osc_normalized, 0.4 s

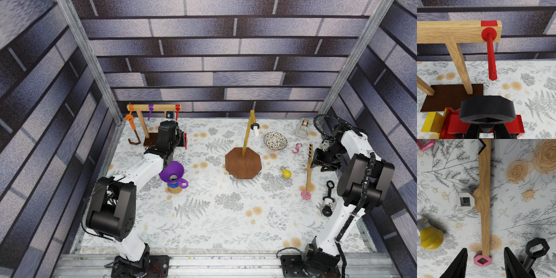R 371 -428 78, 5 12 -99, -34 -93 -13, 44. L 492 207 192, 90 -3 -44, -3 -100 -1, 16. Camera -120 59 893, 63 0 -78, 0 -100 0

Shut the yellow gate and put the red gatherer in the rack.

[0.000, 0.000, 0.000, 0.000, 0.000, 0.000, 0.06, 0.017, -0.006, 0.004, -0.010, -0.015, 0.009, 1.00]
